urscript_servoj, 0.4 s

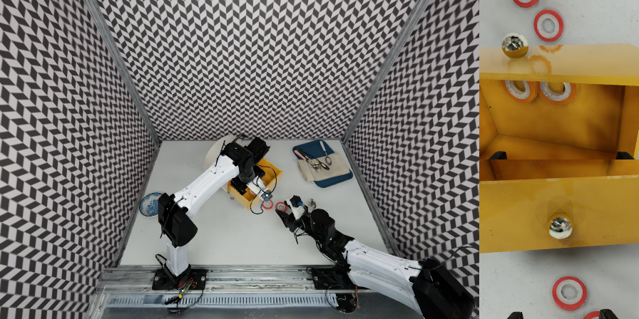R joints 40 54 9 27 -1 -1, 239 -104 122, 72 62 -32, 65 -76 0, 51. L joints -44 108 113 -79 -2 97, 300 31 211, 21 -17 -96, -61 75 -26, 68. Camera -115 65 882, 63 1 -78, 0 -100 -1
servoj([0.6942, 0.9350, 0.1572, 0.4651, -0.0198, -0.0096]) # right
rq_move(110) # right
servoj([-0.7602, 1.8851, 1.9725, -1.3814, -0.0295, 1.6928]) # left
rq_move(62) # left

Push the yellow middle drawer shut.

servoj([0.8148, 1.3215, 0.3436, 0.7199, 0.2573, 0.0638]) # right
rq_move(109) # right
servoj([-0.8115, 1.5327, 1.5790, -1.1896, -0.1283, 1.6344]) # left
rq_move(45) # left
